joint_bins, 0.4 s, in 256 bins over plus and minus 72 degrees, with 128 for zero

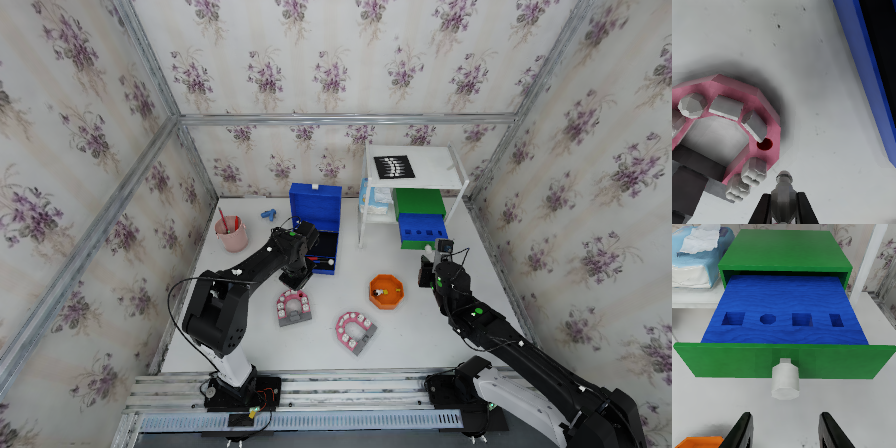R joints 29 51 30 -4 30 12, 305 -230 200, 93 -6 -36, -6 -100 2, 41. L joints -26 99 73 -60 1 -81, 288 159 85, 5 -4 -100, 81 -58 7, 14. Camera -119 65 882, 63 -2 -77, -1 -100 1

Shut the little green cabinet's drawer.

128 128 128 128 129 128 112 128 128 129 128 128 128 27
